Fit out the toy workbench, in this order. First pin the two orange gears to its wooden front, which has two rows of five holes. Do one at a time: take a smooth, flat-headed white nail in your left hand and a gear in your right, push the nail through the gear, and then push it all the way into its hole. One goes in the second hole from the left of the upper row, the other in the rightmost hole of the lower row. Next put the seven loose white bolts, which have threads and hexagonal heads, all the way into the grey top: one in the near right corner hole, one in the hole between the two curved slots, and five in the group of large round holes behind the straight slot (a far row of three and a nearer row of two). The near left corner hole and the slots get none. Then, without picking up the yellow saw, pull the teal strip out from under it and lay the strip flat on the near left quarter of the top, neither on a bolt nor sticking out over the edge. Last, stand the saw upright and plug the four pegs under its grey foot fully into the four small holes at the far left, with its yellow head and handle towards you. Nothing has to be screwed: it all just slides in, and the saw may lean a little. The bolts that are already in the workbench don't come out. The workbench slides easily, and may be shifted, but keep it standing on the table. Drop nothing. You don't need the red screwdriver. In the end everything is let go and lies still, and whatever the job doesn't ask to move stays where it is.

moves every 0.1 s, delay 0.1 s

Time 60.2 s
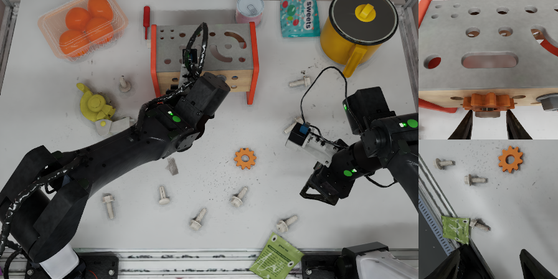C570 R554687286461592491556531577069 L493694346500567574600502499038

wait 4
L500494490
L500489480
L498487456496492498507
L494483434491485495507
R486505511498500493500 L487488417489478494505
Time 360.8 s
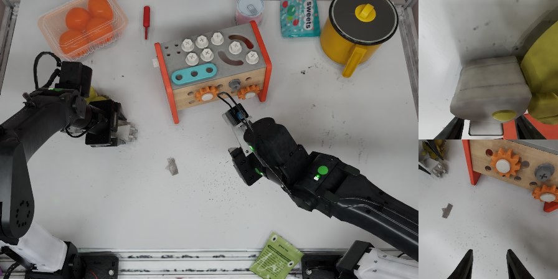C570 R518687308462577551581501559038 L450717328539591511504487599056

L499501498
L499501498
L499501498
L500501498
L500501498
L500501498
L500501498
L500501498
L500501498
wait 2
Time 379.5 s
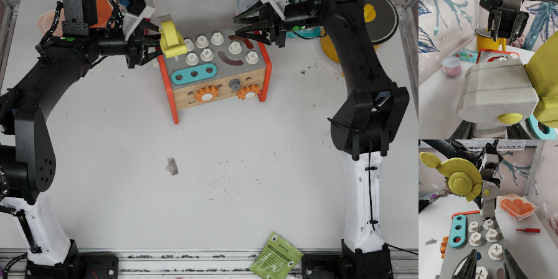C570 R517668368402518494494501600030 L482675365593530520525486404036

L506478496506503497490
L506478496506503497490
L505478496506503497490
L505478496506503497490
L505478496506503497490
L505478496506503497490
L506478496506503497490
L505478496506503498490
L504479497506502498490
L502478498506502498490
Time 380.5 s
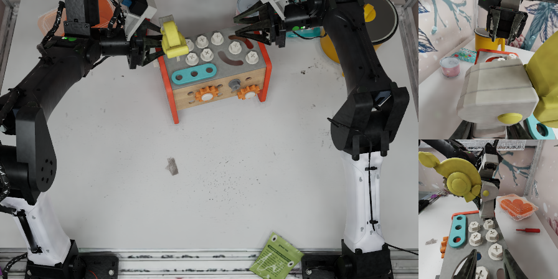C570 R517668368402518494494501600030 L483675365594530519524486404036

L501478498506502498490
L501478498506502498490
L501478498506502498490
L501478498506502498490
L501478498506502498490
L501478498506502498490
L501478498506501498490
L500500500500500500490
L500500500
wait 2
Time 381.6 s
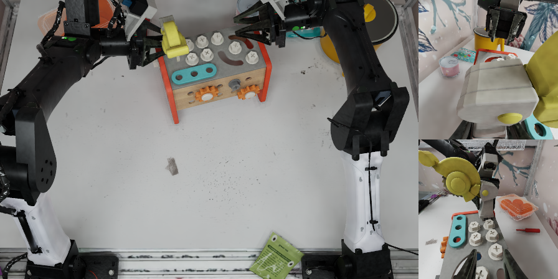C570 R517668368402518494494501600030 L483675364593530518524485404036

hold
L500498502
L501493501503500499490
L501483501506501498490
L502478500508502497490
L501479500508502497490
L501479500507502498490
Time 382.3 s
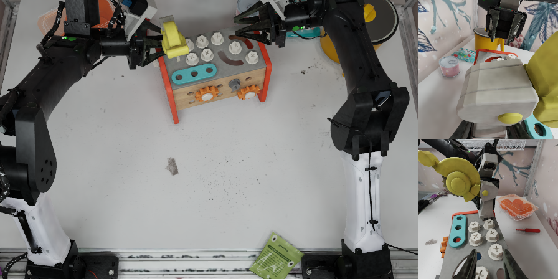C570 R517668368402518494494501600030 L483675365594530519524486404036

L501480499506502498490
L501481499506501498490
L501481499506501498490
L501481499506501498490
L501481498505502498490
L501482498505502498490
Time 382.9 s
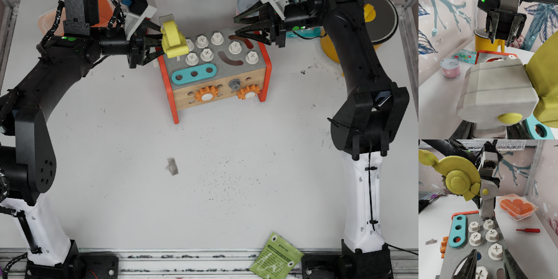C570 R517668368402518494494501600030 L483674365594530519524487404036

L501483498505502498490
L501483498505501498490
L501483498505501498490
L501483498505501498490
L501483498505502498490
L501484498504502498490
L501484498504502498490
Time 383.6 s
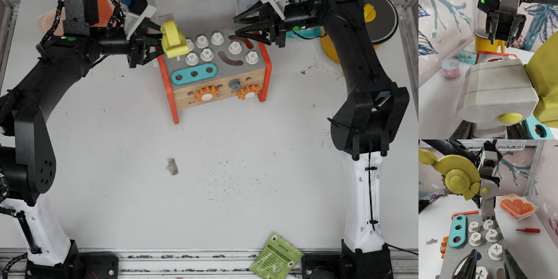C570 R517668368402518494494501600030 L483674365594529519524487404036

L501484498504501498490
L501484498504502498490
L501484498504502498490
L501484498504502498490
L501484498504502498490
L501484498504501498490
L501484498504501498490
L500490499505501498490
L499496499505501497490
L499501499505501497490
L498506499504501497490
L498505500504502497490
L498506500503502497490
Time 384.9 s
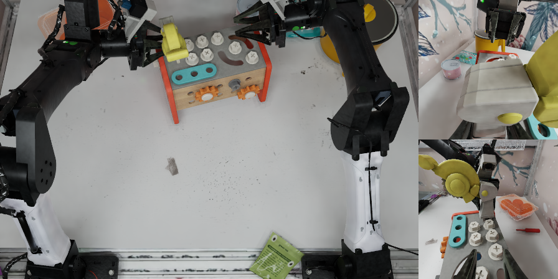C570 R517668368402518494494501600030 L483675365594528520523490403036

L499506499502501498490
L498506499
L498506499
L498507499
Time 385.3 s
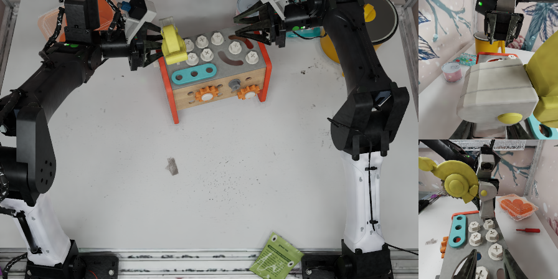C570 R517668368402518494494501600030 L484675365594526520523493403036

L498507499
L498507499
L498507499
L498507499
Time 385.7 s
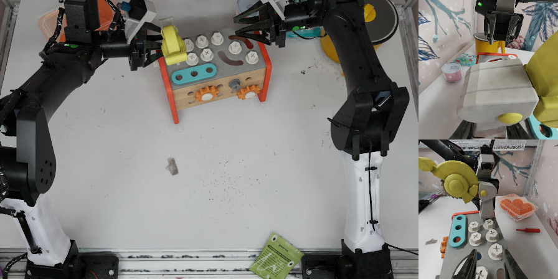C570 R517668368402518494494501600030 L484675365595526520522493403036

L498507499
L498507500
L498507500
L498506500497500500490
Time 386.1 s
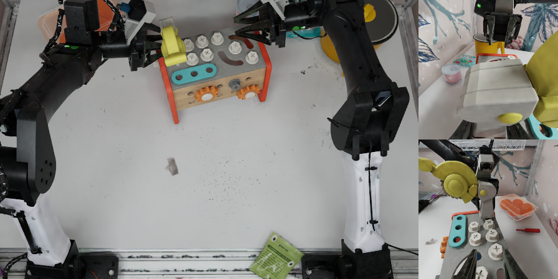C570 R517668368402518494494501600030 L484675365595525520522494403036

L498507500497500500490
L498509501493497501490
L497512502488495502490
L496511503489495502490
L494511503491495502490
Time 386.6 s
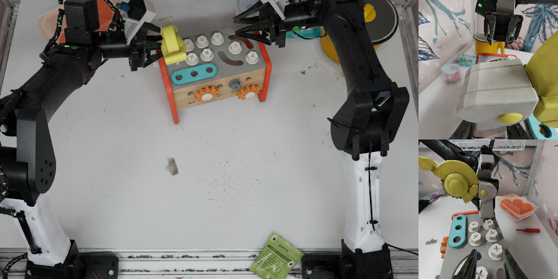C570 R517668368402518494494501600030 L484675365595525520523491403036

L493510504499497504490
L492510505505498506490
L492510505505498505490
L492510505503497505490
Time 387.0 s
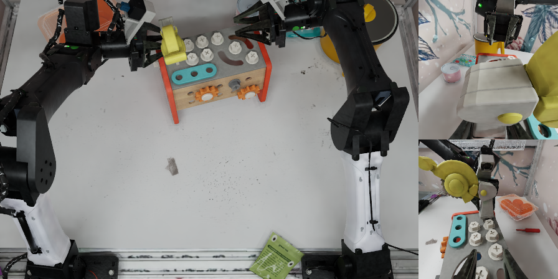C570 R517668368402518494494501600030 L484675365595525520522494403036

L492510506489493501490
L491511506475490498490
L491511506476490498490
L492511505482492500490
